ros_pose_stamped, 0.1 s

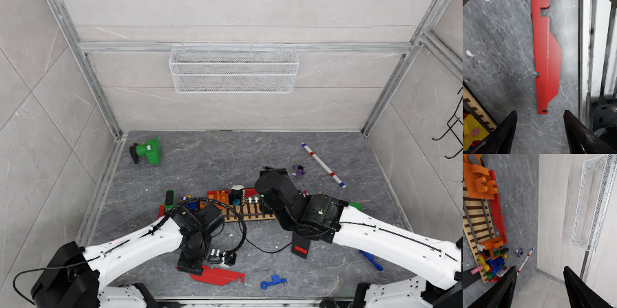R 287 -35 286, 86 17 -49, 49 4 87, 64. L 137 156 81, -1 -5 -100, -98 22 0, 65. Camera -120 65 888, 64 -1 -77, 0 -100 1
right_pose: {position: {x: 0.2871, y: -0.0355, z: 0.2859}, orientation: {x: 0.566, y: 0.651, z: 0.400, w: 0.310}}
right_gripper: {position: 0.0642}
left_pose: {position: {x: 0.1368, y: 0.1562, z: 0.0808}, orientation: {x: 0.625, y: -0.780, z: 0.016, w: 0.017}}
left_gripper: {position: 0.0649}

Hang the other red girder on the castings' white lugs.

right_pose: {position: {x: 0.2871, y: -0.0354, z: 0.2859}, orientation: {x: 0.566, y: 0.651, z: 0.400, w: 0.310}}
right_gripper: {position: 0.0650}
left_pose: {position: {x: 0.1294, y: 0.1536, z: 0.0705}, orientation: {x: 0.635, y: -0.772, z: 0.003, w: 0.007}}
left_gripper: {position: 0.0657}
